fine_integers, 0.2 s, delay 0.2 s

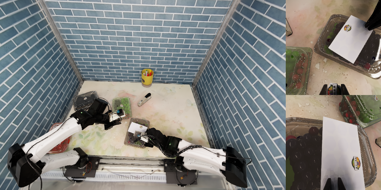R 157 -69 111, 52 56 -64, 85 -28 45, 7. L 205 89 181, 24 -63 -74, -96 -28 -8, 16. Camera -135 -52 866, 64 -1 -77, 2 -100 3
15705,-6864,11059,-20806,-18411,-12903,740,20521,8906,18108,20819,-16017,8685,1647

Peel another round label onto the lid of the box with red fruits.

15376,-7223,10276,-20925,-18526,-12513,696,18542,22686,16549,26580,-8927,9112,1290
